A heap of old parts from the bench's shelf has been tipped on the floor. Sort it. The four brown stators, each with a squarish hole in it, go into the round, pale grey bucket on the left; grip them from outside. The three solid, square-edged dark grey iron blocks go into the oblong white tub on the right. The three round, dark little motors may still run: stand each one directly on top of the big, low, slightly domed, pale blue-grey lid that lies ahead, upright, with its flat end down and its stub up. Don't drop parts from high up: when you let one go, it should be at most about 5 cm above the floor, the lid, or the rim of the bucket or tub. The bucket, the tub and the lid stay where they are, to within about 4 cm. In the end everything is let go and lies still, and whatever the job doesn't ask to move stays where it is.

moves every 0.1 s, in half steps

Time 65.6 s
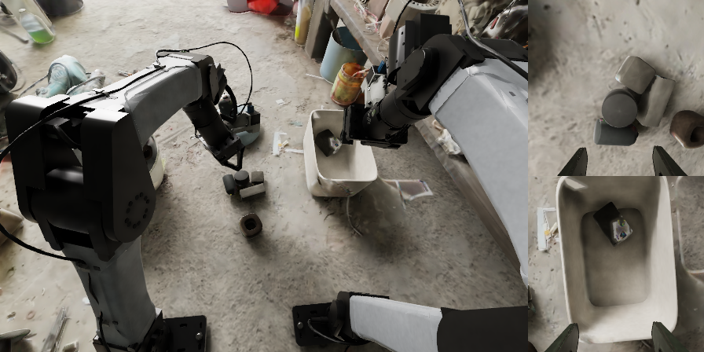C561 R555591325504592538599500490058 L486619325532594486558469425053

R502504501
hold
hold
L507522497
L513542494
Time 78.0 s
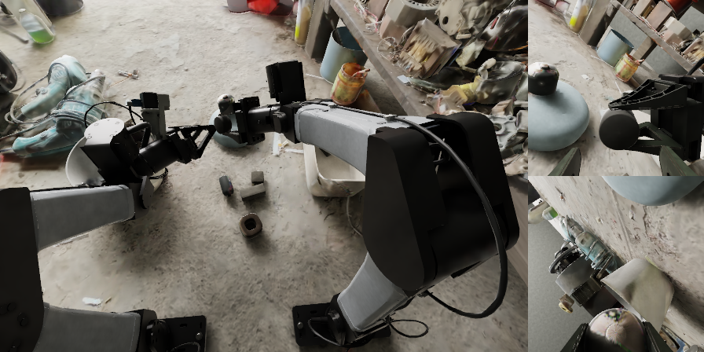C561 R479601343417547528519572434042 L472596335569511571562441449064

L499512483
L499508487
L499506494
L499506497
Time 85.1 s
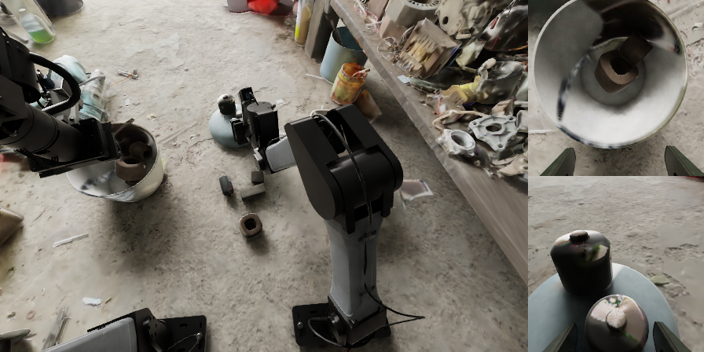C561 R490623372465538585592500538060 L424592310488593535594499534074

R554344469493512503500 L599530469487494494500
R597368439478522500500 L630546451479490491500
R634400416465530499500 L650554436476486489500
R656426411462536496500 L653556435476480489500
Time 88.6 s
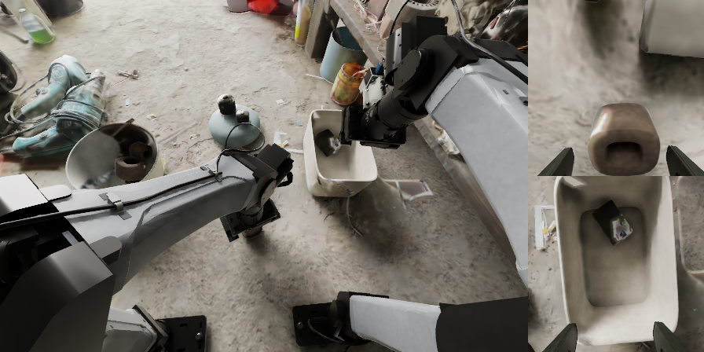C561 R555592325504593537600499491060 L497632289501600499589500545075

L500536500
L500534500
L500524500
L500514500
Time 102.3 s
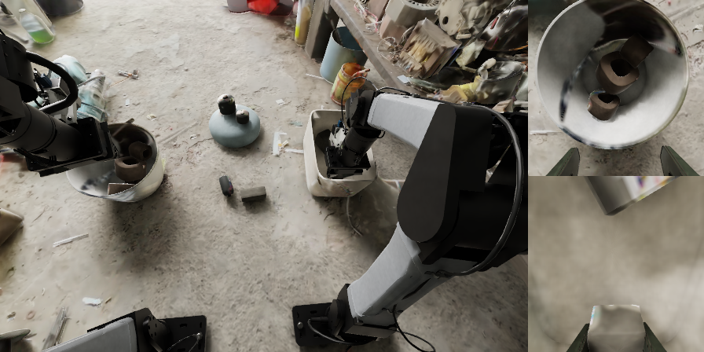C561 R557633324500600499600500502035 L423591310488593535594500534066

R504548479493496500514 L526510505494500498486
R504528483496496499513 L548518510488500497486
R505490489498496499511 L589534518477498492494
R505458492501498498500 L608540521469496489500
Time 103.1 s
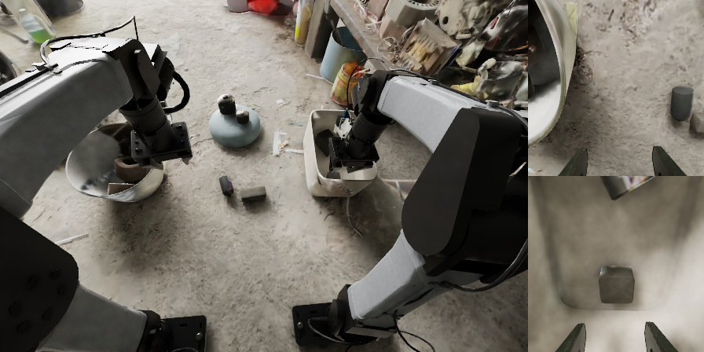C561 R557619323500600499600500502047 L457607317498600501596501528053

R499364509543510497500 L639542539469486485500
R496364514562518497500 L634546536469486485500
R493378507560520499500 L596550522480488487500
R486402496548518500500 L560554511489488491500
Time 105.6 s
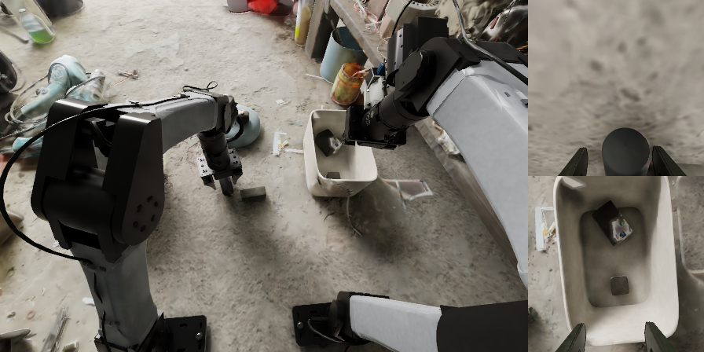C561 R555592325504593537599500490047 L479637318506598483594500534053

L502510497
L504502501502500501460
L503500502502500501460
L501498498501502503469
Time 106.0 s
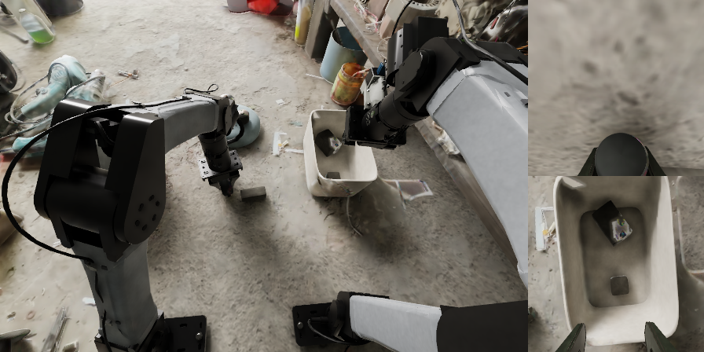C561 R555592325504593537599500490047 L480637318507598483594499534032

L500498500501502503470
L500498500501502503470
L500486500
L500474500
L501448503
L501422503
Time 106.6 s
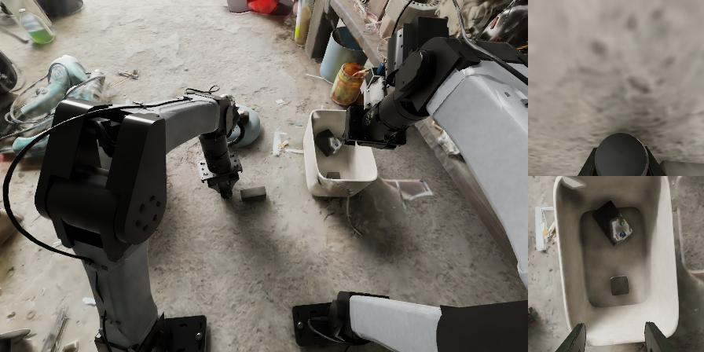C561 R555592325504593537599500490047 L479636313504597476594504533032

L505406522511500498490
L509396537518500495490
L509412534520500494490
L506428530520500494490
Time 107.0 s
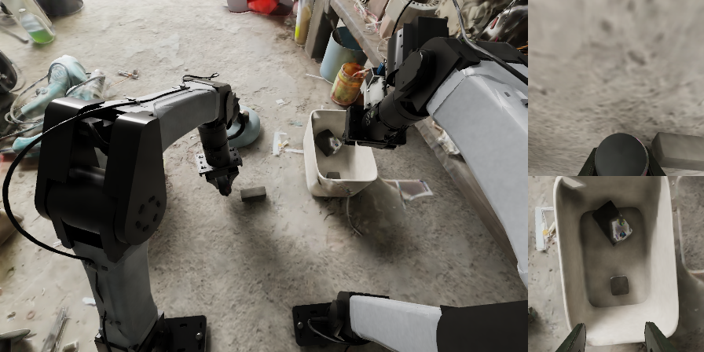C561 R555592325504593537599500490047 L479630315504597476594504533032

L504440527518500495490
L504440527518500495490
L506440528518500495490
L504442527518500495490
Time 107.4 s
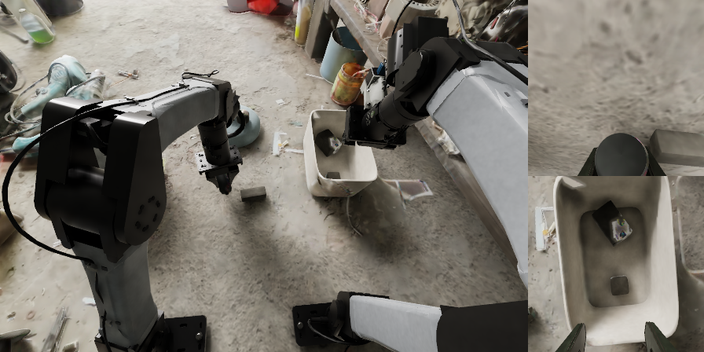C561 R555592325504593537599500490047 L479628316505597477594503533032

L505450522518500495490
L501462513512500496490
L500480507506500499490
hold
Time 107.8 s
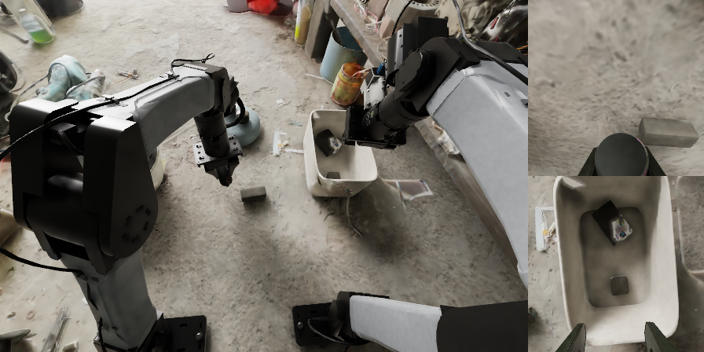C561 R555592325504593537599500490047 L480622318507598484594499533032

L500506500
L498506499
L498506499
L498506499
L500506500
L500506500
L498506499
L498506499
L501506498
L501506498
L500504500
L498504499
L500504500
L500504500
L500504500
R479504488509502508506 L515498503494490484490
R456506476521504516506 L532492506488482471490
R421510453534510532500 L557480511481470449490
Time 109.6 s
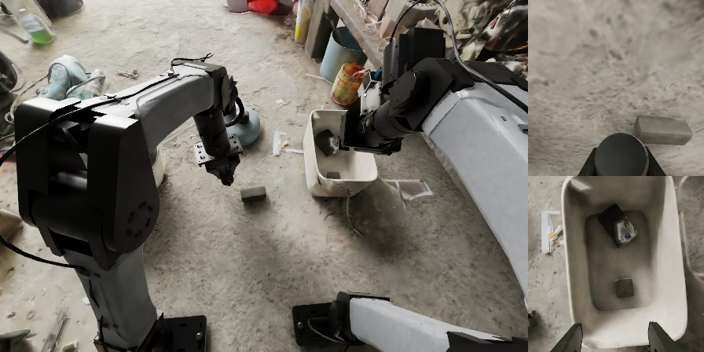C561 R552593323502589546599503489052 L482622319513597481593495537032

R397512442545514544500 L576470516477458432490
R376518426551518557500 L591460519475452421490
R368524420551520565500 L600454515471450414490
R369530419550522569500 L605448519471450409490
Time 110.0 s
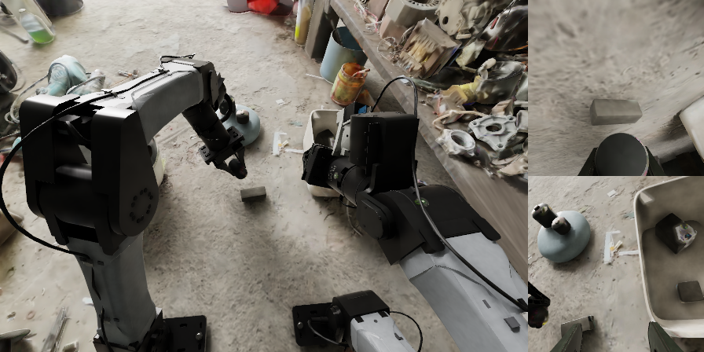C561 R529594312481563576595532497052 L491619322547586478577473558032

R381534422546530568500 L608444521471448406490
R413542455535534559500 L594446509466454413490
R447546489526542548500 L581448493461462421490
R488548533511540527500 L557448490469474441490
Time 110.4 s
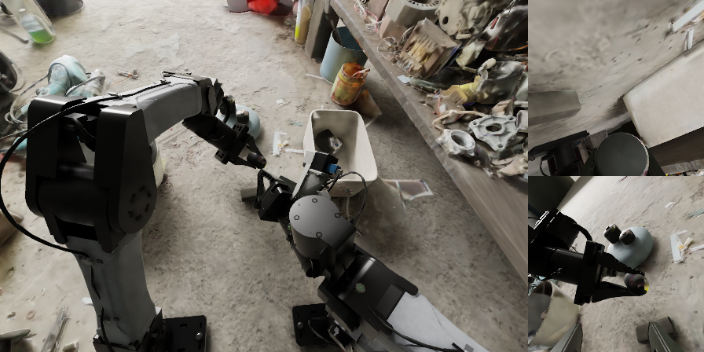C561 R508596304468530590578562506052 L503617326575564486550458575032

R510556554497532508500 L538450486478484457490
R517540543492522497500 L525454488485492468490
R515528522493512496500 L519456489491496473490
R512510510497508498500 L517456489497498476490
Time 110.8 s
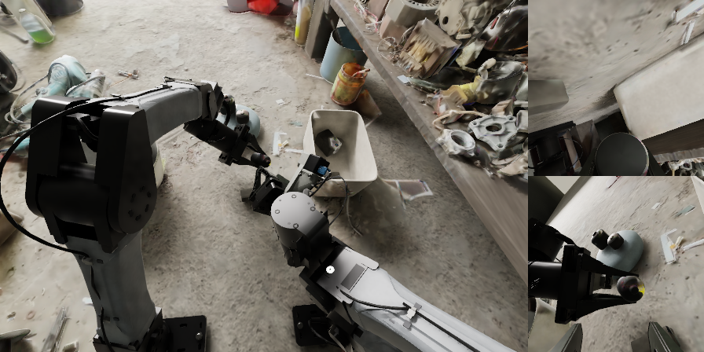C561 R508601309476531592577563499052 L505616325580558485543460581032

R511508509497506498500 L515460491497498476490
R511510509497506498500 L514462493499498480490
R509510508497506498500 L511462498502498482490
R506506506 L508466498503500485490
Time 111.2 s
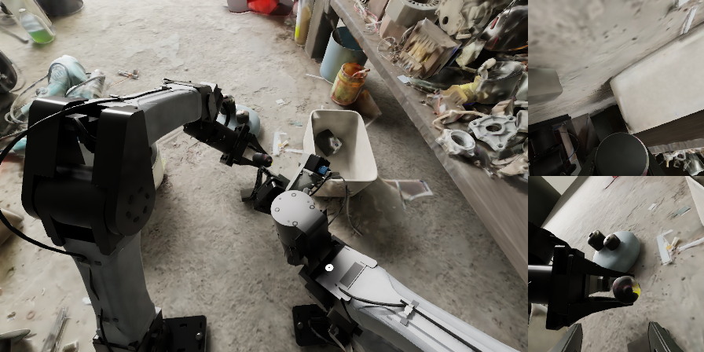C561 R509602310478533592578562497052 L507614325584553485540459582032

R504500505 L506474499502500489490
R502498504 L503488499
R501496503
R499496502
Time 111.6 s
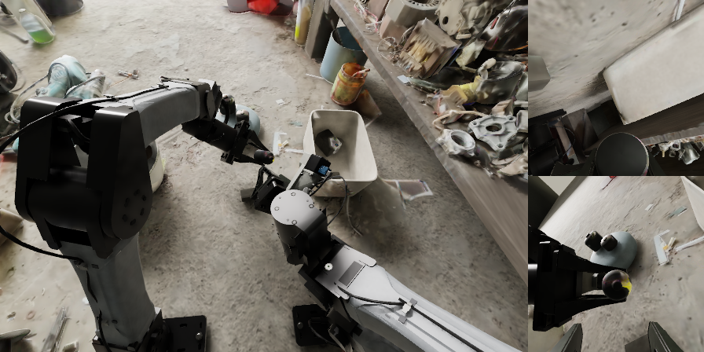C561 R509603310479533592578562496052 L507611325586549486538457582032

R499494502
R499494502
R497494501
R497494501
R497494501
R497496501
hold
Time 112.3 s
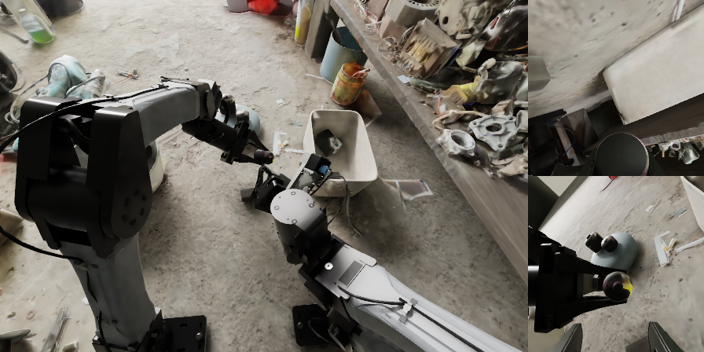C561 R509602310479533592578562496052 L507611325586549486538457582032

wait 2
R497506519
R494510542
R489518553
R483520551499492497500
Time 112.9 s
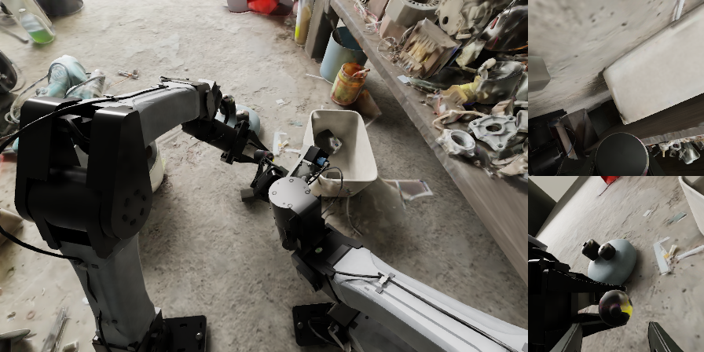C561 R509604317482532593577563493052 L507611325586550486538457581032

R482520538499490497500
R483516530499490497500
R484512525499490497500
R484510525499492497500
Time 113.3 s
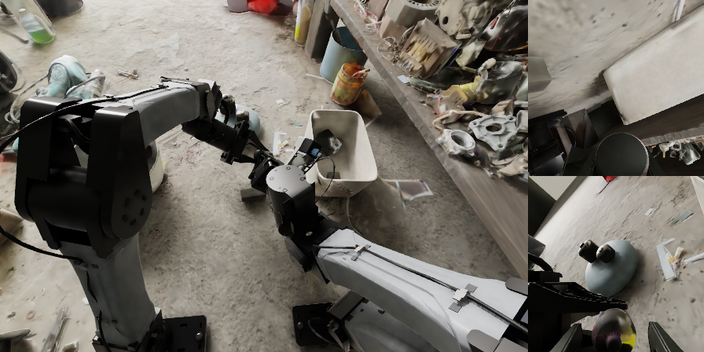C561 R508606323481533593577563493052 L507611325586550486539457581032

R486506517499492497500
R490504508501492498500
R492502502501492498500
R493504500501492498500
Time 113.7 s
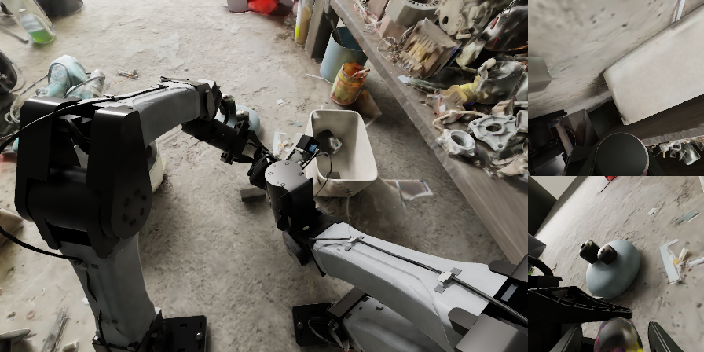C561 R507606325480533592577563494052 L507611325586550486539457581032

R494504498499494497500
R494504498499494497500
R497504498
R498504499
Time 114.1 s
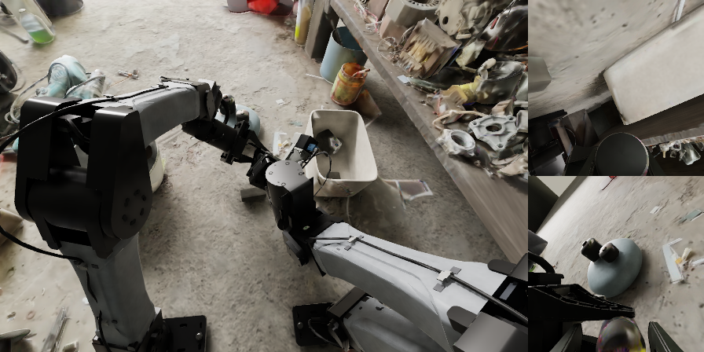C561 R506607325479533592578563496052 L507611325586550486539457581032

R498504499501498498460
R499504497501500498460
R499502497500500500468
R499500497500500500469
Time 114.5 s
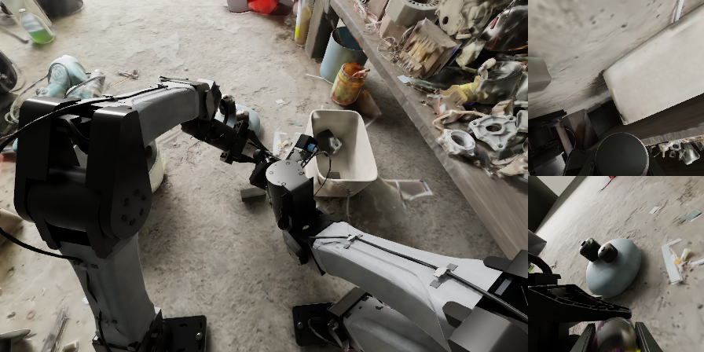C561 R507607325479533592578562496032 L507611325586550486538457581032

R499500497500500500469
L503502499500500500523
L503502499500500500523
L501502498499500502519
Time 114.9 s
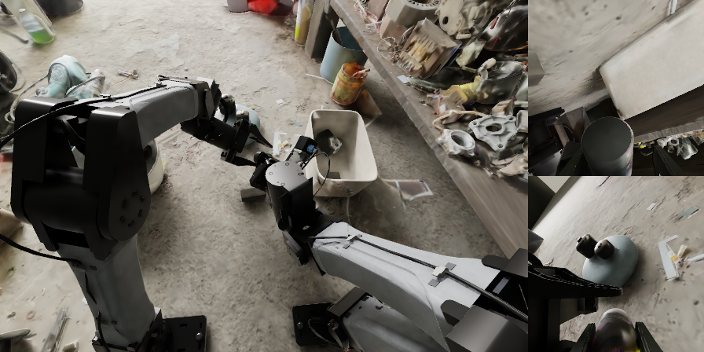C561 R507609325479535591579561495032 L507609325587548487537455581053

R499488502 L497516501498500506500
R499488502 L497516501497500505500
R499490502 L497514501
R499490502 L475502505
R499490502 L454490508
R499490502 L439478520505500503500
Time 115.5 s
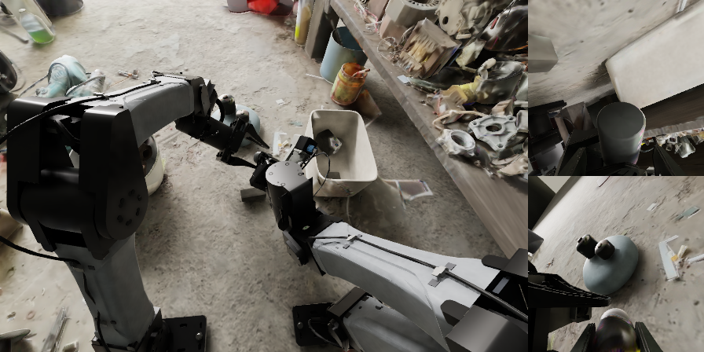C561 R507608325479535591579561495032 L504606323586548485537460584054

R500492500 L431476529512500503500
R502492501 L453496524509504504500
R502492501 L476514518509506504500
R502494501 L491530513506506506500
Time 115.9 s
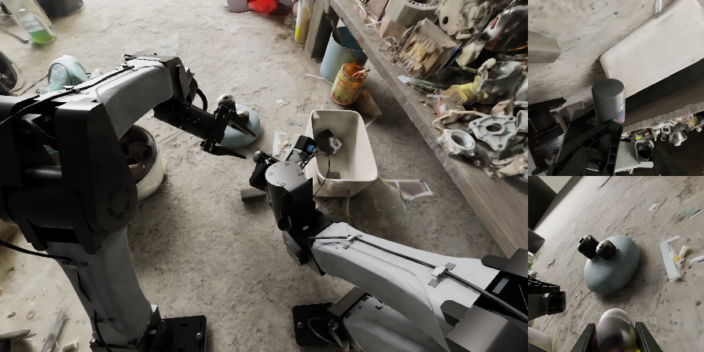C561 R507608325479534592579562495032 L497601326587548488536455582054

R502494501 L495530508501504506500
R502494501 L496528507498502506500
R502494501 L496528507
R502494501 L496524507
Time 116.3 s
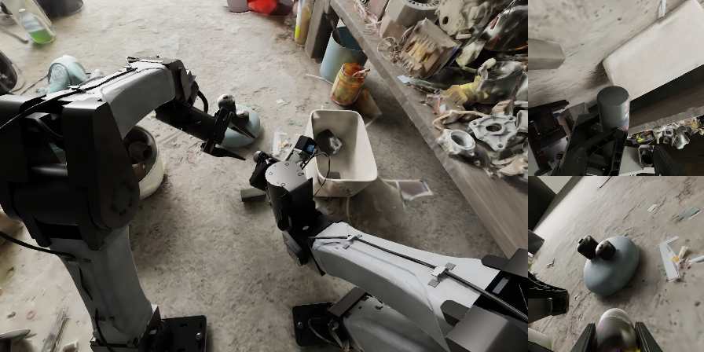C561 R507608325479534592579561495032 L497604326586549486537456582054

R500496500 L497514505
R500496500 L499504504
hold
hold
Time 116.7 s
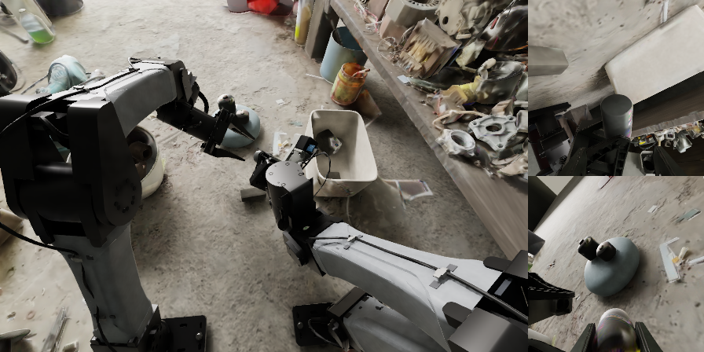C561 R507608325479534592579562495032 L496605327586550486538457582054

hold
hold
hold
L477492499506502509517
L453484498512506518517
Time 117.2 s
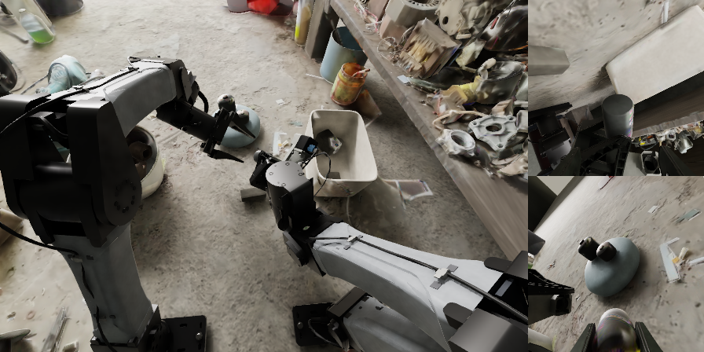C561 R507608325479534592579562495032 L495604326584553485541458581070

R485498523501496496490 L412480488525510538508
R472494546500494493490 L381480481537514553500
R446488586496490481490 L354474467549520568500
R427480615493486471490 L342460461557526578500
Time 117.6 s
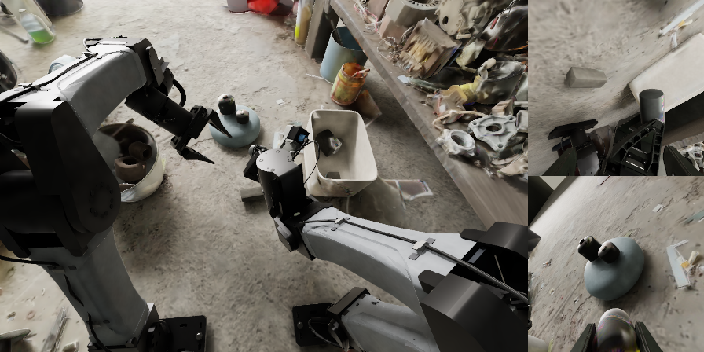C561 R502607332480537591582557495032 L478602325568572492555457572070

R412478634478482457490 L333462452555528584500
R411478643465482448490 L329476443548528587500
R420478632459482446490 L325486442544526589500
R431474623458482451490 L323486446543526591500
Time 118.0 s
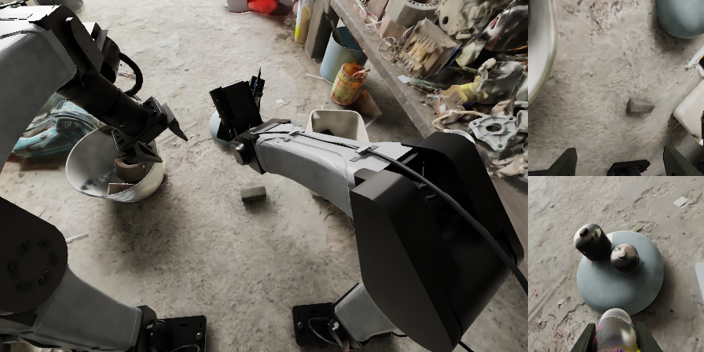C561 R488606351488565575596528491032 L452596319534593511578465552070

R449482600460484459490 L331480444540524588500
R457492587464486464490 L340478445535524585500
R471512570470490473490 L367482448527520572500
R478528560478492479490 L392488453518518560500
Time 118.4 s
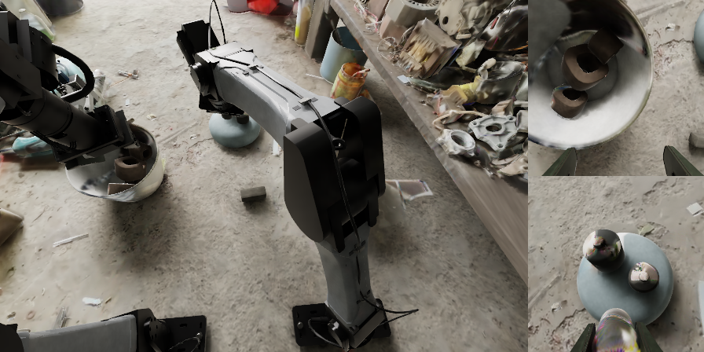C561 R480604363498581558600507493032 L429592314499594533591487539070

R488540544484494485490 L434498462505512539500
R495546533486496488490 L467502471499508523500
R503544521491498492490 L487504480498506513500
R507540514493498496490 L492502483499502509500
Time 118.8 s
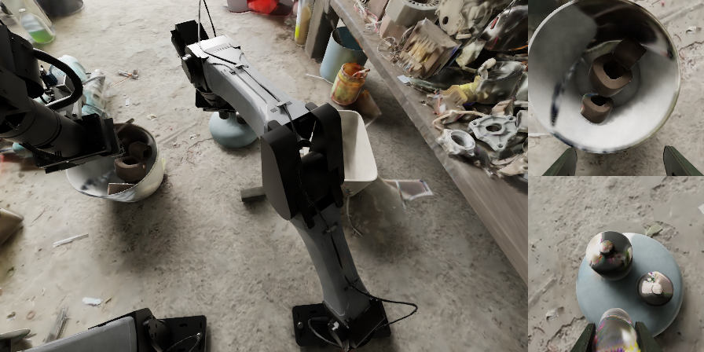C561 R478608367501584554600502495032 L424592312491593535594497534070

R511536509495500497490 L492500483500500507500
R512538508495500497490 L494498484
R515540503492500495490 L496498488
R518542498490500493490 L497500493
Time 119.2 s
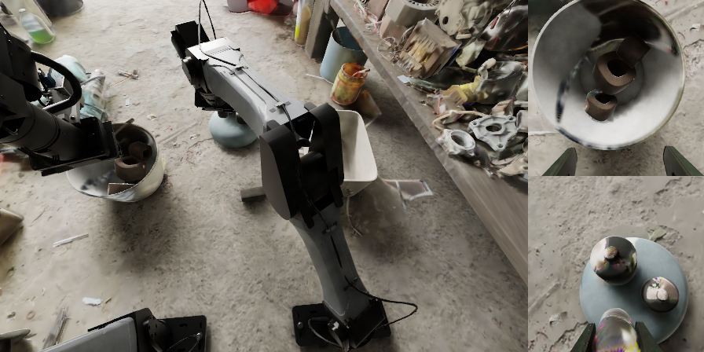C561 R477609368500583556600504495032 L424592310488593535594500534070

R517538499490500493490 L498502496
R518538498490500493490
R519536500490500493490
R519536500490500493490
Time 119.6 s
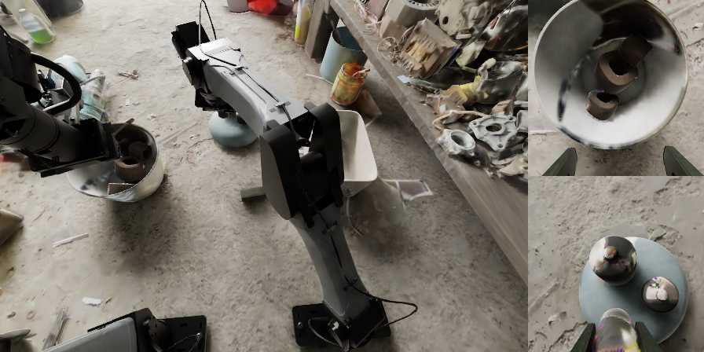C561 R477609368500583555600503495032 L423592310488593535594500534070

R517534499492500495490
R511528498493500496490
R505518496495498497490
R499508497
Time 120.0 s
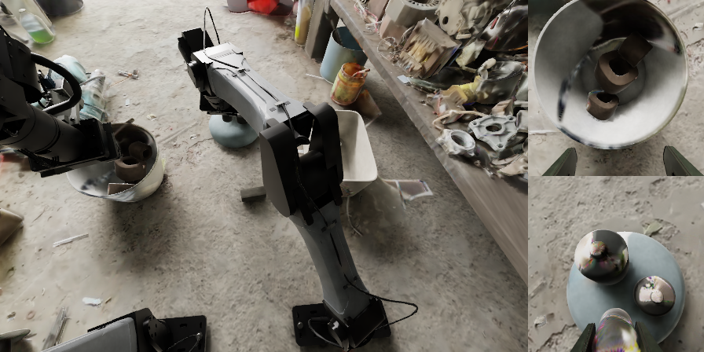C561 R479613368502585553600501495032 L423592310488593535594500534070

R497502498
hold
hold
R497496501
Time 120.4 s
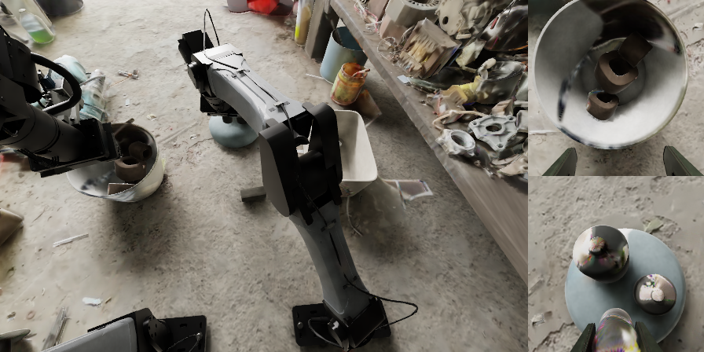C561 R479614368502586552600500495032 L423592310488593535594500534070

R499494502
R499494502
R499496502
R497494501
R499494502
R499494502
R499496502
R499496502
R499496502
R499496502
R499496502
R499504502
R501510503
R501520503
R504532501
R508542496
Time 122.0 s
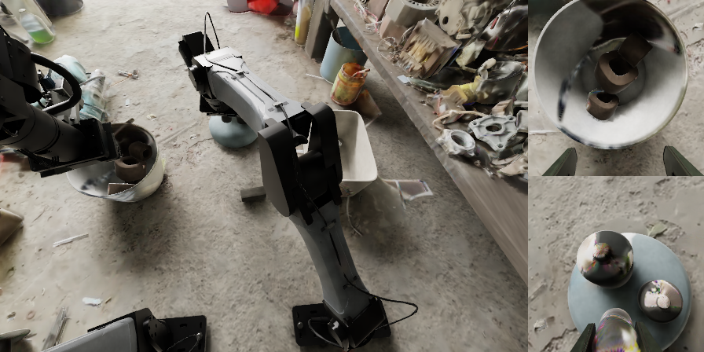C561 R479615369501584554600502495032 L423592310488593535594500534070

R508540496
R508534496
R508532496
R509528494
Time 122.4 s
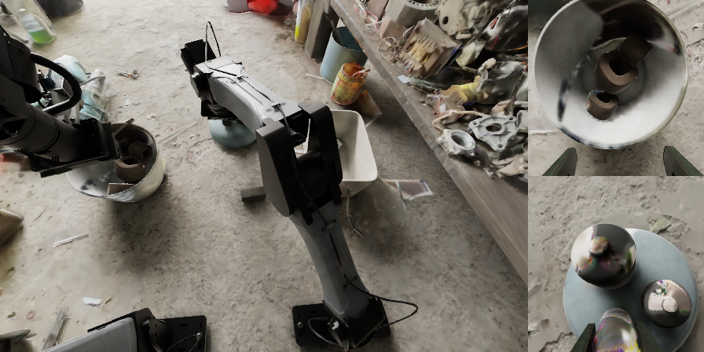C561 R479619369501585553600501496032 L423592310488593535594500534070

R509522494
R508516496
R507514497
R508514498497502498514
